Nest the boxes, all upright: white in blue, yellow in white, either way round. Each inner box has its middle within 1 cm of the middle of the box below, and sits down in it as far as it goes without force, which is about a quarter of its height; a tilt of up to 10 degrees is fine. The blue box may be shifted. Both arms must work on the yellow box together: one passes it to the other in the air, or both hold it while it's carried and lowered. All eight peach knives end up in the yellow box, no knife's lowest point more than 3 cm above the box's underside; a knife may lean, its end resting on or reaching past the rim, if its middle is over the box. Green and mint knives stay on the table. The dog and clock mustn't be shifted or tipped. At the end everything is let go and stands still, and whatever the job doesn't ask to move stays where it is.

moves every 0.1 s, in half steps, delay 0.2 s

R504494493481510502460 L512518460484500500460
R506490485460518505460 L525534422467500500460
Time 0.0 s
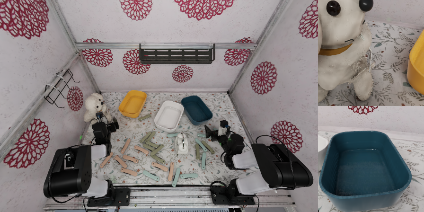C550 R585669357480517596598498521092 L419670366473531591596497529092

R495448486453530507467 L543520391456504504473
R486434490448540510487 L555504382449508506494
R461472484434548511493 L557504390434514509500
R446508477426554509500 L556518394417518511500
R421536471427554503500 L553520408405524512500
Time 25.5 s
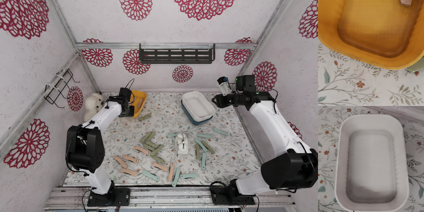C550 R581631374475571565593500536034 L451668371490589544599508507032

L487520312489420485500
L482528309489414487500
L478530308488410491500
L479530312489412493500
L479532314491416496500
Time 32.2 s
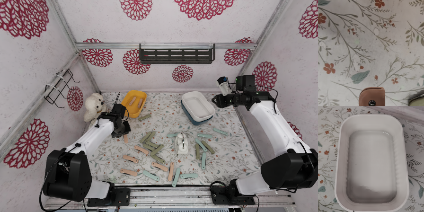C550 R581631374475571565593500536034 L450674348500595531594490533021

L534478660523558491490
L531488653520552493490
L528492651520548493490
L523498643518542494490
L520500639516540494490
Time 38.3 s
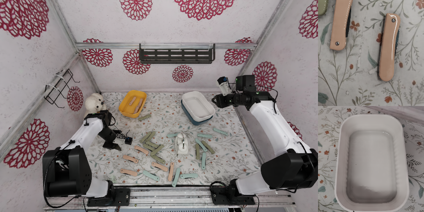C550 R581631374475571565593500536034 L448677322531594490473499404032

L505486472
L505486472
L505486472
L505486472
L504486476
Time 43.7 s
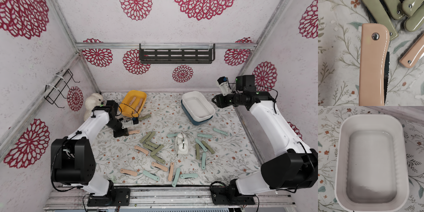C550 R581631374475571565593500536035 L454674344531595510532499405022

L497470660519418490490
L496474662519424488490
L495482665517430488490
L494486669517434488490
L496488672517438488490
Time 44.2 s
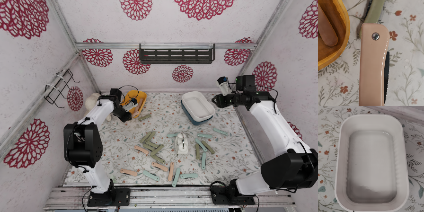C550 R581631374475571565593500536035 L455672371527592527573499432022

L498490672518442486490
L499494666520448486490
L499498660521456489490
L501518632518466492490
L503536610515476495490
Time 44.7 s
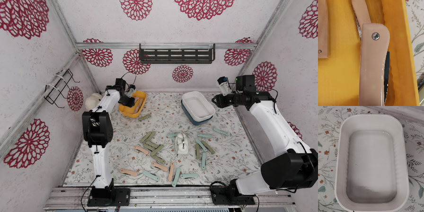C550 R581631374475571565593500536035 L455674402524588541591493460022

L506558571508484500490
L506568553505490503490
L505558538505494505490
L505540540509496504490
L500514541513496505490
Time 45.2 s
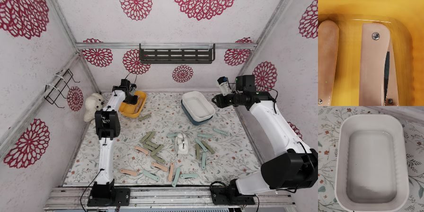C550 R581631374475571565593500536035 L457688415523588542595489471022

L498498541516496504490
L497488538518496504490
L496488534515496506490
L496486532515496506490
L497488530513496505490
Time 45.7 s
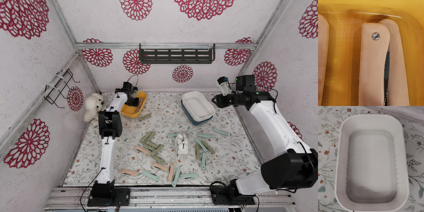C550 R581631374475571565593500536035 L458695417523589540595489471022

L497486530513496505490
L495486530513498505490
L496488524514498503490
L496490518510498502490
L498494510506498501490
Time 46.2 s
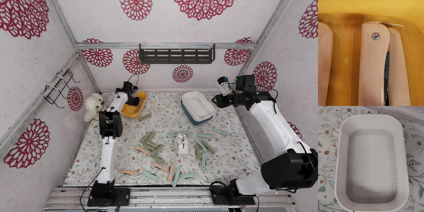C550 R581631374475571565593500536035 L458694419521588543596491472022

L500494502
L500494500
L500496498
L501496496
L501496496
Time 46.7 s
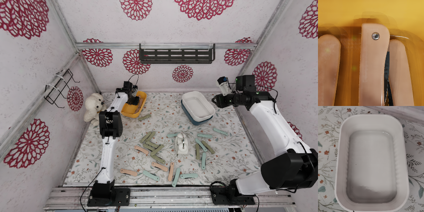C550 R581631374475571565593500536035 L458694421520586546596493472022

L501496496
L500494498
L500490500
L502492500
L500492500
L499482494500502500514
L499472487498502500511
L494440480502502500509
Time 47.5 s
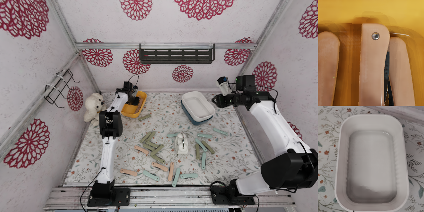C550 R581631374475571565593500536035 L458694421519587546596493473022

L493408476504504499500
L490376471512510503500
L487356468518514504500
L487384433512524509500
L488414405505532512500
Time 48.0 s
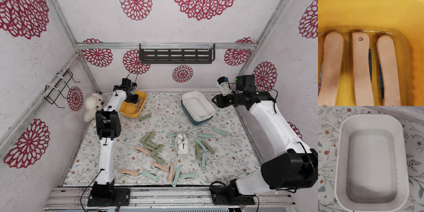C550 R581631374475571565593500536035 L457682417520586548596494471032

L488458368496540516500
L486482351494544517500
L488494337492548517500
L490490337494552515500
L491488340497558514500
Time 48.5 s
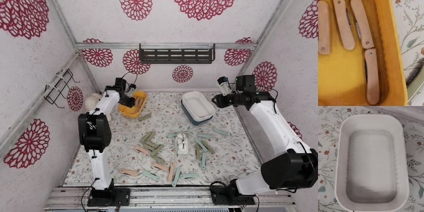C550 R581631374475571565593500536035 L456668392522588541589500454032

L492490336497562514500
L491500331492570515500
L492510327490576514500
L490520327489584512500
L489528321485590511500
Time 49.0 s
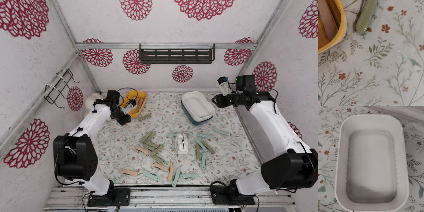C550 R581631374475571565593500536035 L454666361525591532571505430032

L491530321486594507500
L492532319485598503500
L492530319484596498500
L493530322485592494500
L497526341486578490500
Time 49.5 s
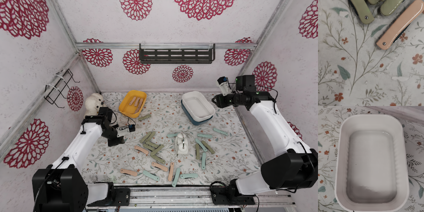C550 R581631374475571565593500536035 L451669330528595515528507404032

L499522358486566488500
L503516394486548488500
L505512419486534488500
L509506447486520488500
L509502463486512490500
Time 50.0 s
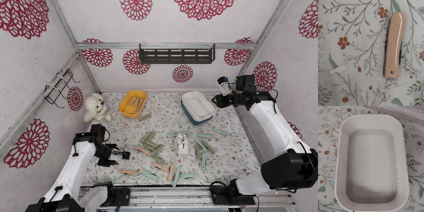C550 R581631374475571565593500536035 L447675303530595499485504401032

L511500472488508491500
L510500474488506491500
L510500474488504491500
L510500474486502490500
L510500476488502491500
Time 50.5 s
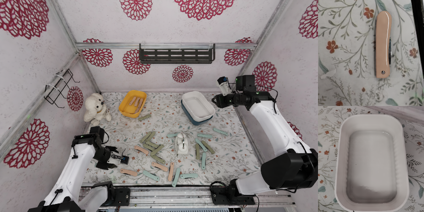C550 R581631374475571565593500536035 L447675300531595497478504402032

L509500481489502493500
L505500489495500497500
L503500497
hold
hold
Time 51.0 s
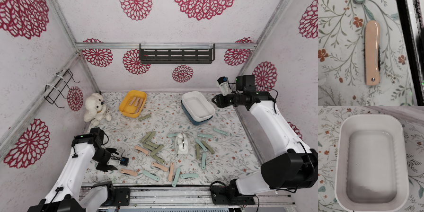C550 R581631374475571565593500536035 L449675297534594492477500403032

hold
L503528521508496502514
L507556541518492502514
L513584530514492501509
L520592521510494500500
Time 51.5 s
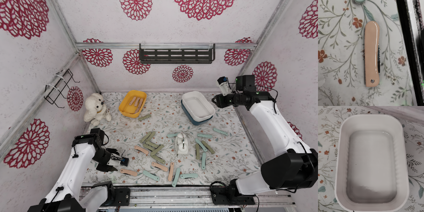C550 R581631374475571565593500536035 L449677297535594492478500402041

L518582512506496501500
L516568510504498501500
L509544514506496501500
L504528517506496501500
L502512519508496502500
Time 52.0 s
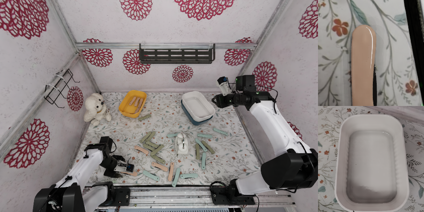C550 R581631374475571565593500536035 L452693294535593489478497403046

L502506519508498500500
L501502515506498501500
L501502513
L500502510
L500500510
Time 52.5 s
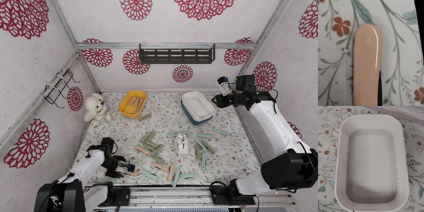C550 R581631374475571565593500536035 L453696295534593490479498402046

L500500508
L501500506
L499500504
hold
hold
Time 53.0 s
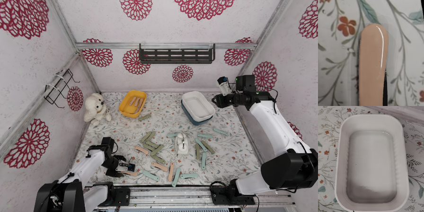C550 R581631374475571565593500536035 L453696296534594492479499402046

hold
L498500500500500500460
L498500500500500500460
L500500500500500500475
L500500500500500500480
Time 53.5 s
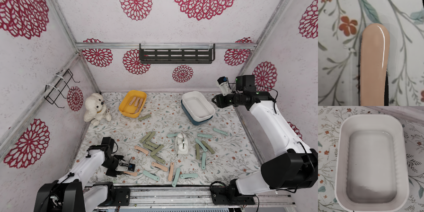C550 R581631374475571565593500536035 L453696296534594492479499402023

L500500500500500500480
L498500500500500500480
L499500498
L499500494498500500490
L501492488492498500490
L501486480487496501490
L500462492489488502490
L498440510493482504490
L495414554502470507490
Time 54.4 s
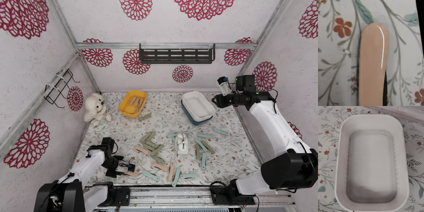C550 R581631374475571565593500536035 L453696295534593490480497402021

L495404583508462510490
L494412610510448511490
L494426626508436510490
L493448642506424508490
L495460659509416506490
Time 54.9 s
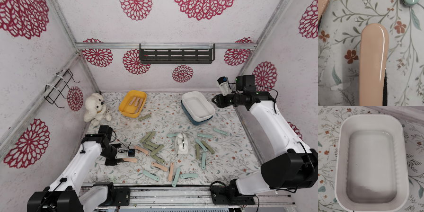C550 R581631374475571565593500536035 L453680309532595503500503400021

L495464674514412503490
L496464682518410500490
L495464686521414497490
L497464686524416493490
L497470684525426492490
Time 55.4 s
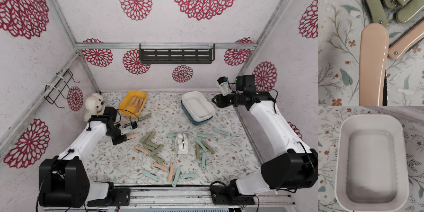C550 R581631374475571565593500536035 L452673337524595518546505411021

L498474680523432491490
L495482676521442491490
L495486674520446493490
L494492669518450492490
L493494665518452492490
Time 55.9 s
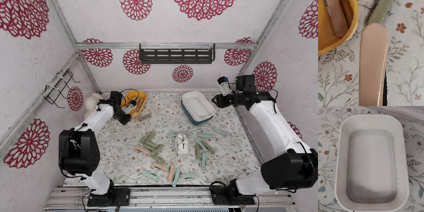C550 R581631374475571565593500536035 L452671368518593534578508437021

L495496665519456490490
L495496665519458490490
L495502659520464493490
L496512647520470493490
L496536618514476495490
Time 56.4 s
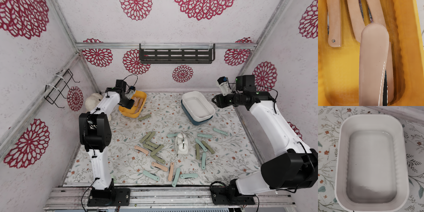C550 R581631374475571565593500536035 L452673399513589545591507460021

L497554598511482498490
L496572567504488501490
L496582544500492502490
L496570534
L498554534503496503490
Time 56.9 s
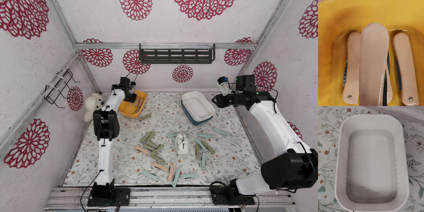C550 R581631374475571565593500536035 L452683418511586549595505470021

L497528536508496502490
L497512538512496503490
L497502530512496503490
L498500526510496502490
L498500526510496502490
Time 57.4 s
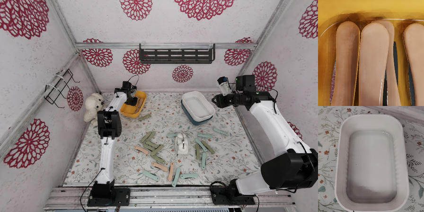C550 R581631374475571565593500536035 L452693419510588545595504471021

L498500526510496502490
L496502524510496502490
L496502524510498502490
L497502522508498502490
L498500516506498501490
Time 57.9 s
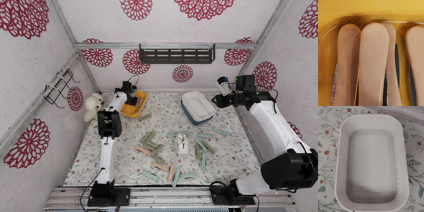C550 R581631374475571565593500536035 L452693420510588547596504471021

L500500510
hold
L501496502
L502496500
hold
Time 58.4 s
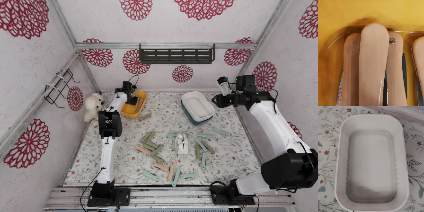C550 R581631374475571565593500536035 L451694422509587549596506472021

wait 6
L499488494500500500514
L499478487498500500511
L497446479500498500510
L494414472502496499500
L495374462507490498500
L493342459514482495500
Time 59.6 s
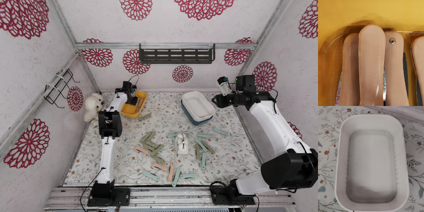C550 R581631374475571565593500536035 L452693421509587548596506473032

L503354429508470492500
L512384400500462490500
L525436362488452489500
L533468343484446488500
L534484331482440488500
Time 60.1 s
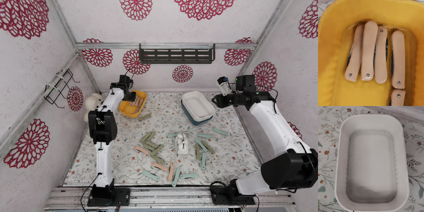C550 R581631374475571565593500536035 L452672412506585552599503484032

L532482331484434488500
L525480337488426489500
L521486336488418491500
L516502337485412492500
L512514340483406494500
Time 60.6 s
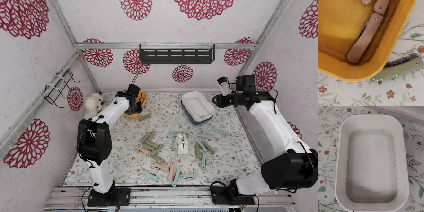C550 R581631374475571565593500536035 L464668380498591542599495515032

L507524341484402498500
L505526341485398501500
L505526343488402505500
L504524345492406508500
L500520362493420513500
